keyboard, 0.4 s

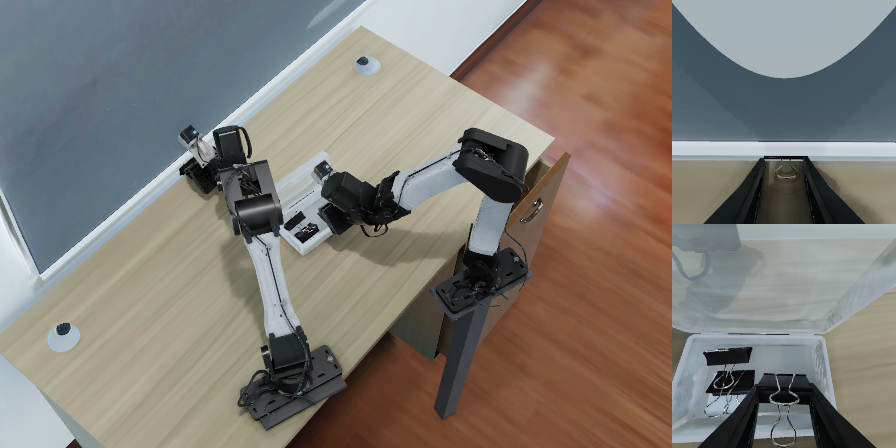R -11 1500 1050, -44 72 54, 75 -4 66, 49. L -329 1539 1195, -65 56 52, 63 0 78, 40. Camera 1553, 0 83 56, 100 0 0

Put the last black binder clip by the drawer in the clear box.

R> x42
